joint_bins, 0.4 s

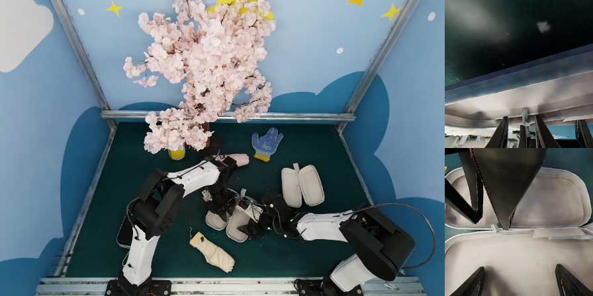R joints 44 90 27 17 -16 -16, 238 -47 18, 32 63 -71, 88 -47 -1, 79. L joints -38 119 86 -61 23 -82, 243 22 38, -32 -28 -91, 71 -70 -3, 28. Camera -122 67 891, 63 -3 -78, -1 -100 3

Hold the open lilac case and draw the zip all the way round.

128 128 128 128 128 128 224 128 128 129 128 128 128 79
